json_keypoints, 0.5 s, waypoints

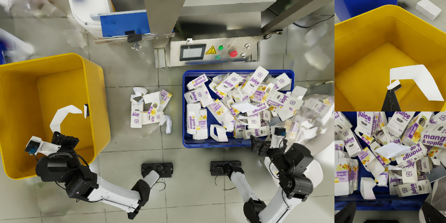R 271 -264 314, 45 1 -89, 1 -100 0, 95. L 317 609 379, 52 59 -61, 79 -60 9, 1. Camera 476 221 1063, -11 -6 -99, 0 -100 6
{"right": {"points": [216.9, -264.3, 421.4, 270.3, -206.3, 314.3, 271.1, -320.9, 314.0]}, "left": {"points": [254.0, 537.7, 452.3, 325.2, 602.6, 380.0, 308.7, 615.2, 378.1]}}

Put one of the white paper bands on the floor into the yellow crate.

{"right": {"points": [216.9, -264.2, 421.5, 270.3, -206.2, 314.4, 271.1, -320.8, 314.0]}, "left": {"points": [256.3, 561.1, 454.5, 325.8, 635.2, 389.8, 309.1, 645.9, 387.2]}}
